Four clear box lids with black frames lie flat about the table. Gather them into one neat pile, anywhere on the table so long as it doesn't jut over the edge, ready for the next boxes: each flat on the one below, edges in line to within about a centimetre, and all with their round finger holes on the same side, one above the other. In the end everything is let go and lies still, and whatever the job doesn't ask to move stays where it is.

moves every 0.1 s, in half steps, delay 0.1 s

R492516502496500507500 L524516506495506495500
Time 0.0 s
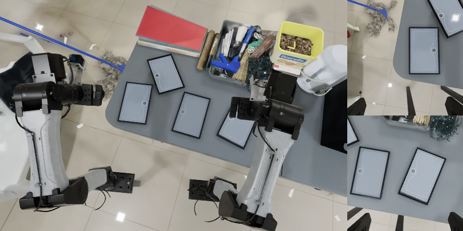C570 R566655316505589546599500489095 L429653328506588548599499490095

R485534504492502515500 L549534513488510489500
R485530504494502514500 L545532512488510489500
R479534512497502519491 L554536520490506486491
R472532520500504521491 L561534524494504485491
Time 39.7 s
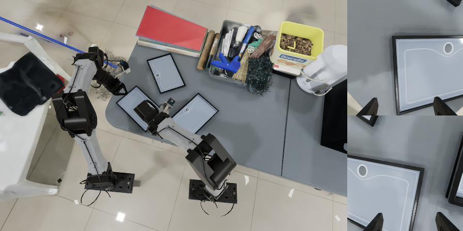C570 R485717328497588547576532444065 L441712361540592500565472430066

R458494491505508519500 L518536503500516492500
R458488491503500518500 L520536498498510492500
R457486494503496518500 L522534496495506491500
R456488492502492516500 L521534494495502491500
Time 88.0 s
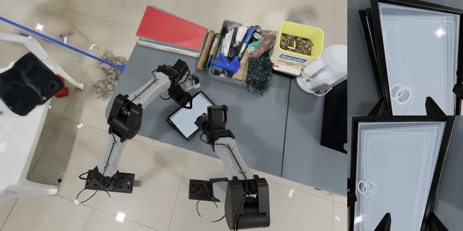C570 R537716324485584552570546445046 L521715342546586480554454429048

R504500478 L488500493
R504500478 L490500493
R506500477 L490500493
R506500477 L490500493
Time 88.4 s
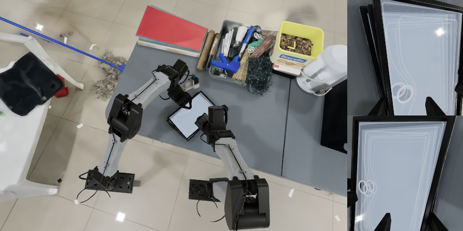C570 R537716323485584553570547446046 L520716342546586479554454429048

R503498482 L492500492
R498486501 L492500494
R496476516510500499500 L495500495
R497478518510500499500 L497500497
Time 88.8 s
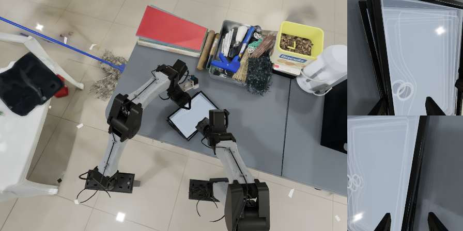C570 R538718319486586549569544443046 L519716341545586478554454429048

R497484518508500500500
R501486516506500500500
R501488516
R500488515
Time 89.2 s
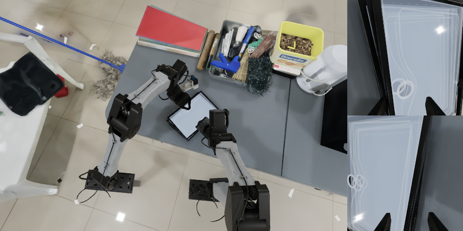C570 R538717319486585550569545444046 L519716341545586478554454429048

R499490513
R500494508
hold
hold
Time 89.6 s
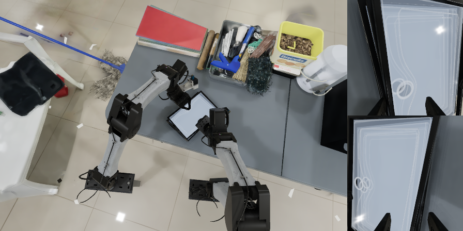C570 R538715321485584552569546445046 L519716341545586478553454429048

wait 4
R501500496 L495498505
R504498493 L490496509
R504478478494494500500 L484466509499496502500
R504456462490490501500 L477438508495492505500
R502440470494480500500 L484430511499484502500
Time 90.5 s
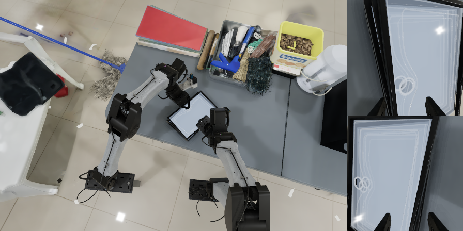C570 R539713320486585551571545445046 L517712343546586478554454430048

R500440479496470499500 L492438508502476501500
R504458486495458497500 L486450496501464504500
R507468488493448498500 L483438490503454503500
R508478492495442497500 L479430493509448502500
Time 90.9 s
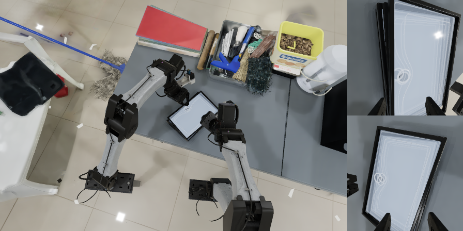C570 R543701322479583551580545460046 L514706341546587482567453443048

R506482492495436497500 L481430499512444499500
R503490495495434497507 L481446497510444499506
R501492498498432499507 L481460493509444502506
R501496502498434501510 L484470488509442502509
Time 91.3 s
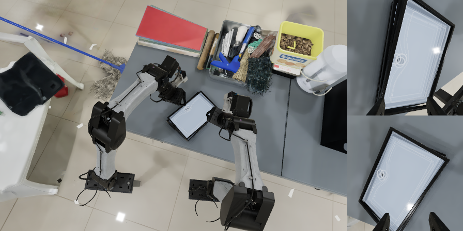C570 R547698325471584545589541480053 L510700338548587493578454459053

R504498505498438501506 L487474485509442502506
R501498512498438501508 L491472482511440501508
R500500515496440501505 L491472484513438501506
R496504516497442503505 L493474483513436501505
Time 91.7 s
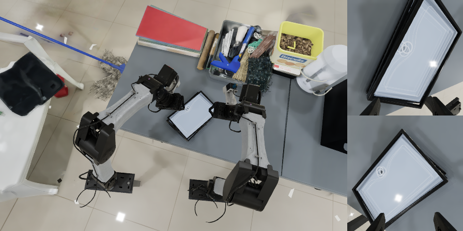C570 R550697332463585537592538506063 L508700331545589504588456480064

R492506515495444504500 L494476485513436501500
R487510512494444502500 L496480487515434500500
R485512513492444502500 L498484486515432500500
R482516511492444502500 L500490485513430501500
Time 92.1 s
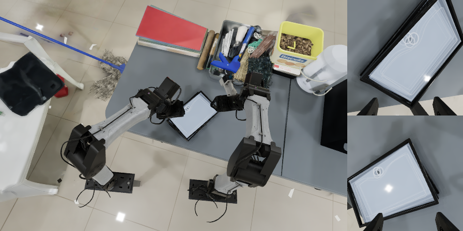C570 R553697340458587528589533531065 L508700324540590516591459503066

R482520509490444503500 L501492487512430499500
R475526507490444503500 L503498489512430499500
R471530508490444501500 L503506487513430501500
R471542506492446500500 L506514490515430500500
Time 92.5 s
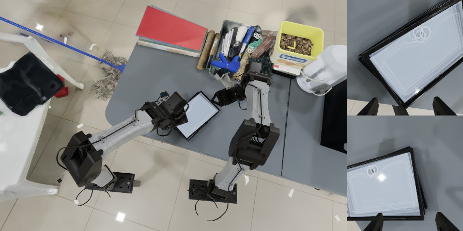C570 R553700347455588518579530554065 L510703318531592525588462528066

R473550506492448500500 L505522495514430498500
R478540490490464501500 L498516507514444498500
R483540484488476503500 L494524516512454499500
R486538481489486505500 L493530519511464501500
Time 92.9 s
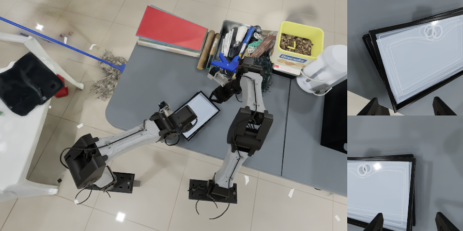C570 R551706352455589510567526569065 L512706315524591534579461548066

R487532483489490505500 L494526516511474501500
R486536481487496506500 L495528512509484504500
R483534478487500506500 L495524512509492504500
R483530476487500506500 L493518512509494504500
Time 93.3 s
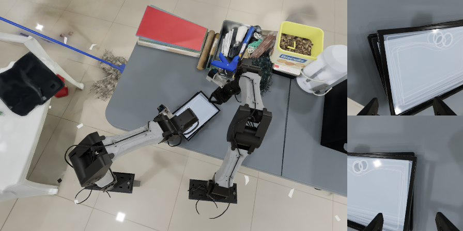C570 R551710352455589510565526571065 L512711315521591535575462554066

R481534470485500506500 L495518512509496504500
R481534470485500506500 L497518513509496504500
R479536469485500506500 L498518515509496504500
R481530468485500506500 L496516514509494504500
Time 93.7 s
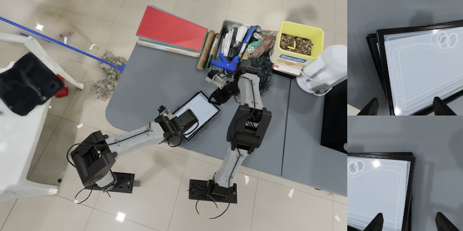C570 R551712352454589509565526571065 L513713315521591535575462554066

R476526467485500506500 L498512515509496504500
R476522465485502506500 L501508518509496504500
R475520463485502506500 L501506518509496504500
R478514467485502506500 L499502517509496504500
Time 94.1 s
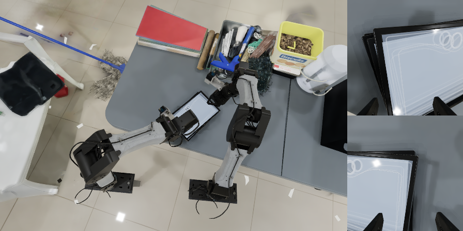C570 R549715351454589508564527572065 L513716316521591535575463554066

R482506472487502506500 L499494517511496501500
R484502473489502505500 L501492516511496501500
R484502473489504505500 L500492515511496501500
R484502471487504506500 L497494513509496502500
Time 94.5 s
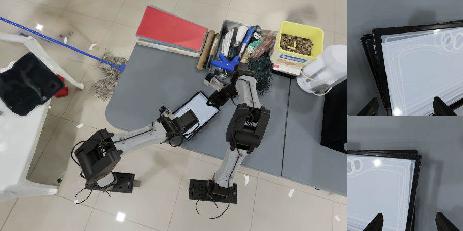C570 R549716350454589507564528571065 L513716316520591536575462554066

R485498475489502505500 L497494511507496502500
R489492484493502506500 L500496506
R492492488495502505500
R495492491
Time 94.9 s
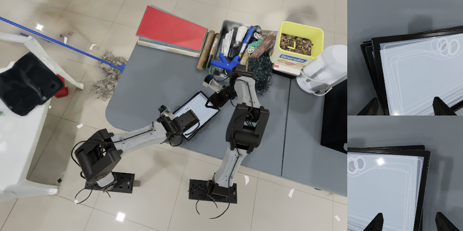C570 R548717348453588504565532569065 L512715318519590540575461553066

R496492495
R498492499
R498496501
hold
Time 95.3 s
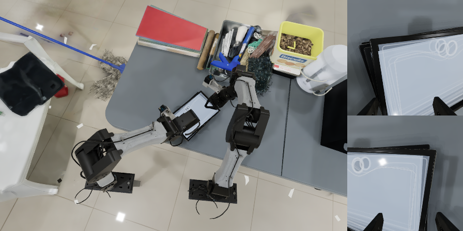C570 R547716347452588504564533569065 L513715318519590540575460554066

hold
hold
hold
R496504495 L502504501
R489508491 L508508506
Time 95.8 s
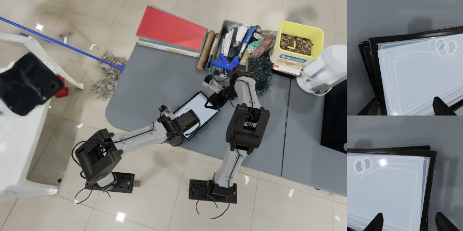C570 R547716347451587503564533569065 L513715318519590540575460554066

R487506489 L513504511501502498500
R484502494500498500500 L516496514503502495500
R481500491497498503500 L523488516506500490500
R477500486495496504500 L527484521507500488500
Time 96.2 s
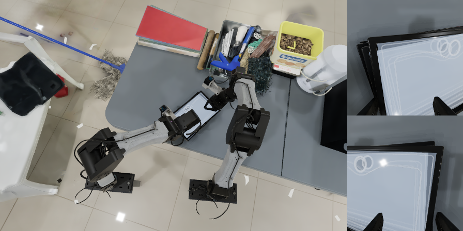C570 R546716346452587504565533568065 L513716318517590539575462554066

R476500482493496504500 L531480522509500487500
R473500479491496507500 L534478526510500485500
R471484471488494508500 L532462526512498482500
R467468464486490508500 L530444525512494482500
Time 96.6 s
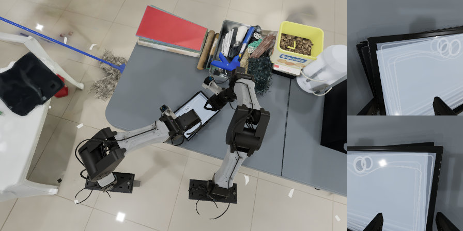C570 R546717346452587505565532568065 L513716318517591539575463554066

R463472465488486508500 L530448517512490482500
R462478469490482507500 L530454510513484480500
R463496473490484507500 L537468514514490477500
R468512476490490507500 L542476523516496477500
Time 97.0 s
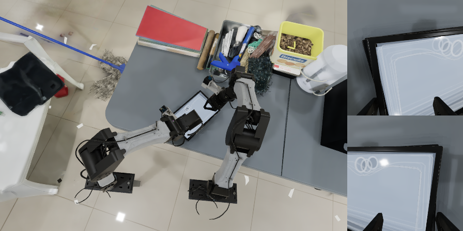C570 R545714345452587504563532570065 L514715316515591538574464557066

R476520474487494506500 L529490523514498482500
R480528472487494504500 L520500519511500487500
R479526471484494502500 L518502518509500487500
R486522479486494502500 L512500513506500490500
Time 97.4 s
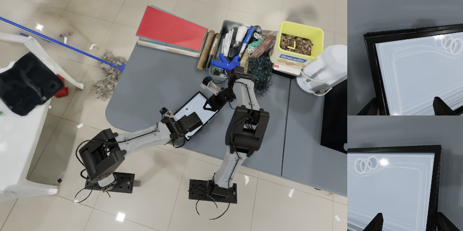C570 R545716345452587504563532571065 L514716316515591538574464557066

R489518484488494501500 L507502509504500493500
R489518484488494501500 L507502509504500493500
R493514490490494501500 L504500507505500495500
R495512495492494500500 L502498506505500495500
R498510499494494500500 L499496504505500495500
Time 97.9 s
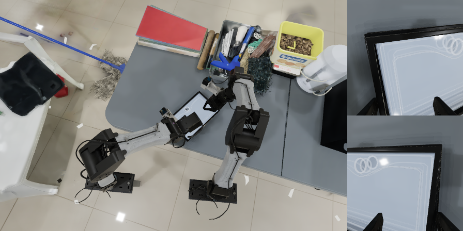C570 R545715345452587504563532571065 L514716316515591538574464557066

R499508504496494499500 L497494503505500495500
R502508508498494499500 L496492501505500495500
R503510512499494498500 L494490500505500495500
R503514510 L494488500505500496500
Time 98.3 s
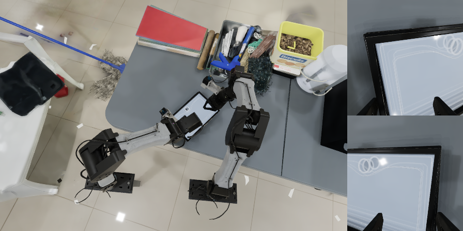C570 R545714345452587503563532571065 L514717316516591539573463557066

R502516508 L494488500
R502518508 L494486500
R502518508 L494486500
R502518508 L494486500
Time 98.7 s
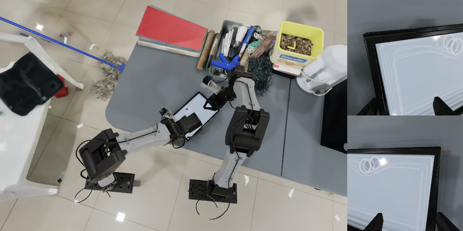C570 R545714345452587503563532571065 L514717316516591539573462557066

R502518508 L494488500
R502516506 L496494499
R501512504
R501506502
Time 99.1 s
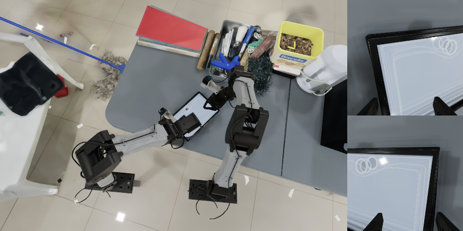C570 R545716346451587502562533572065 L513715316517590541572460556066

hold
hold
hold
hold
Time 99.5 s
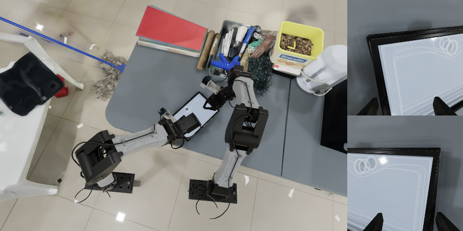C570 R545716346452588502561532572065 L513715316517590541572460556066

hold
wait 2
R503498503 L498498499
R506496507 L495496495
R509472495492500502500 L481472485497500505500
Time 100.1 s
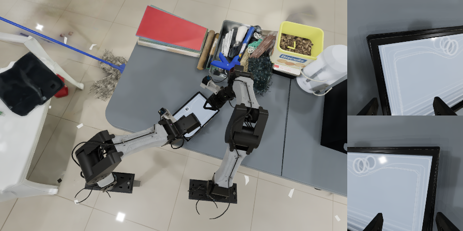C570 R545715347452588502561532572065 L513715316517590541573461556066

R510450483485500504500 L468446476494498508500
R514424490491500505510 L471420477495498505510
R515408500499500502510 L479402483498498501510
R521406509509502502516 L488396489501498498516
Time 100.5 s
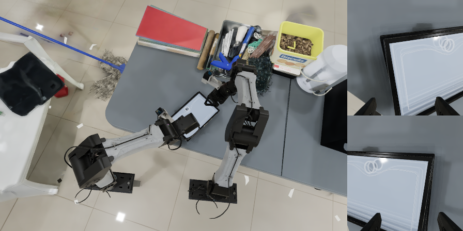C570 R546705349452588502560531573074 L510705313517590540573461556075

R522410510515504502512 L488400489499498498511
R519418503519504501514 L484408486498498501514
R515414502523502502509 L479416485497498503509
R508424500521502502505 L479446485495496505505
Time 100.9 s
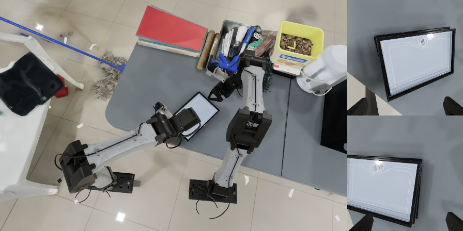C570 R550696351453588508561526575093 L510690312520589542573458555094

R504436501519500503500 L482474488495496505500
R499454498514500504500 L485494492495496505500
R499466498510502506500 L490498494
R499470498508502506500 L495496497
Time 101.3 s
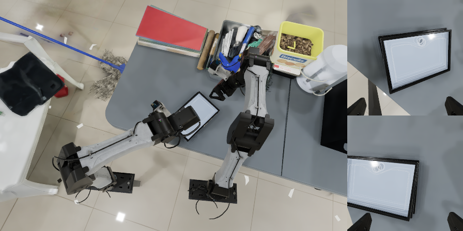C570 R550691352454588512561522576093 L508687311518590541573460555094

R500470500507502504500 L498494499
R499472498507502504500 L500494500
R498476501507500502500 L502494501
R498484501 L502496501
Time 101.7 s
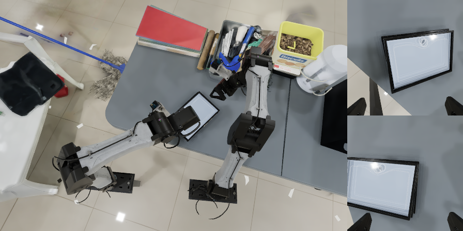C570 R550687352452587515561520576093 L507686311517590540573461557094

R498496501
R500504500
R500506500
R500506500
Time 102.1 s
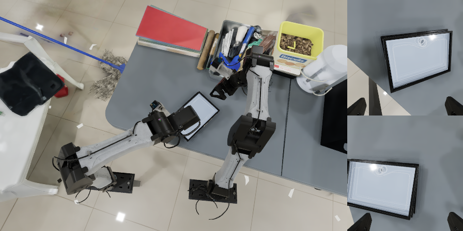C570 R550687352452586516561520577093 L507686311517590540572461557094

R500506500
R500506500
R500506500
R500506500
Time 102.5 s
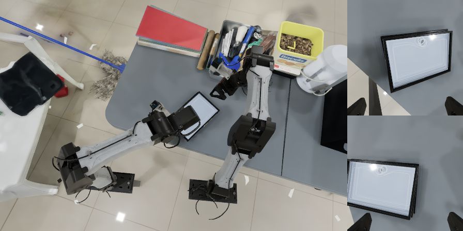C570 R550686352452586516561520577093 L507686311517590540572461557094

R502506499
R500506500
R500506500
R500506500
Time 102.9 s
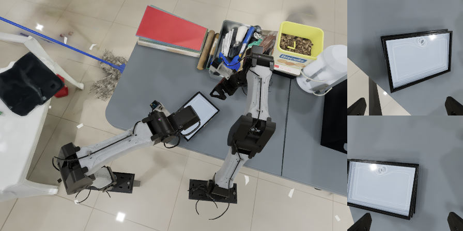C570 R550686352452586516561520577093 L507686311517590540572461557094

R502506499
R502506499
R500506500
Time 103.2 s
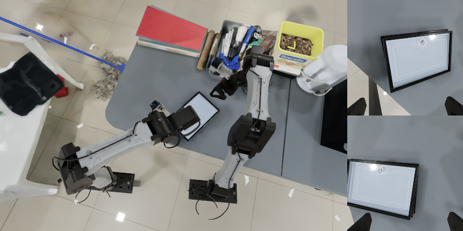C570 R550686352452586516561520577093 L507686311517590540572461557094

R500506500
R500506500
R500504500
R500504500
R502504499
done
